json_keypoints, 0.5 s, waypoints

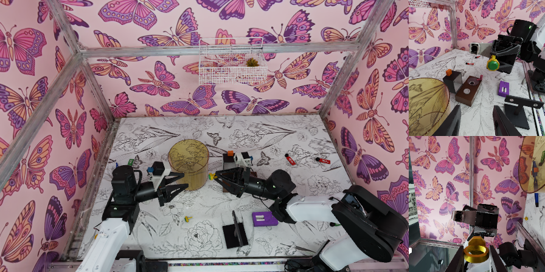R 239 26 250, 24 96 15, 3 14 -99, 27. L 231 143 237, 34 -93 -12, -93 -35 7, 38. Camera -117 66 887, 64 0 -77, -2 -100 -2
{"right": {"points": [209.9, -89.3, 231.9, 238.2, 22.3, 273.1, 239.7, 29.2, 226.2]}, "left": {"points": [190.0, 254.9, 251.6, 203.7, 132.9, 239.1, 258.0, 153.2, 235.3]}}

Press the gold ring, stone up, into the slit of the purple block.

{"right": {"points": [207.6, -88.6, 240.3, 237.4, 20.5, 285.7, 239.3, 29.1, 243.4]}, "left": {"points": [193.0, 219.1, 267.1, 195.7, 95.7, 266.8, 251.5, 110.6, 272.5]}}
